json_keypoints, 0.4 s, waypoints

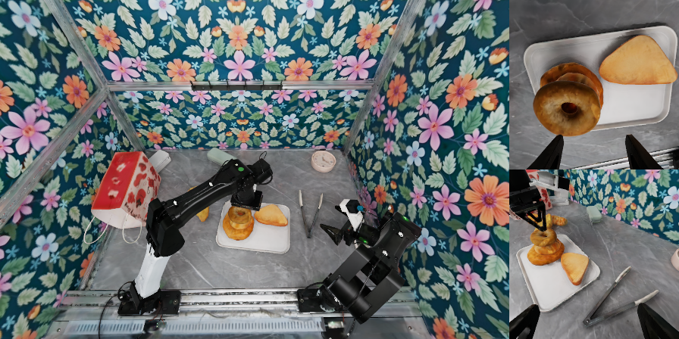R 216 -320 214, 66 67 -35, 71 -71 -1, 92. L 292 -36 163, 13 -6 -99, -26 -97 3, 59. Camera -115 -55 884, 63 -1 -77, -1 -100 0
{"right": {"points": [136.8, -399.8, 255.8, 176.4, -280.3, 214.6, 255.7, -359.3, 213.9]}, "left": {"points": [276.3, -28.4, 281.9, 281.5, -74.1, 164.2, 301.9, 2.4, 162.1]}}

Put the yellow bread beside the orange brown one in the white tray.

{"right": {"points": [136.8, -399.7, 256.0, 176.2, -280.0, 214.8, 256.0, -359.5, 214.1]}, "left": {"points": [307.7, 114.2, 255.0, 333.4, 77.1, 136.8, 331.4, 157.2, 138.4]}}
